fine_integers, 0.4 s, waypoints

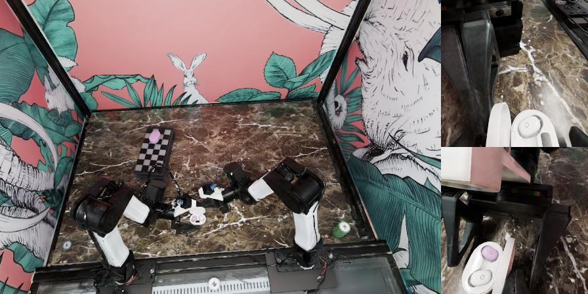R 207 38 40, -19 90 -40, 98 18 -6, 0. L 178 60 21, -7 -91 -41, -100 7 2, 89. Camera -166 -9 986, 56 -4 -83, -7 -100 -1
20718,3757,4001,-13605,-15703,-8306,0,17797,5987,2061,14547,-15386,9205,8922

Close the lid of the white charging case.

19791,4753,4537,-13661,-15757,-8845,0,19036,5745,1571,15075,-15348,9471,9013
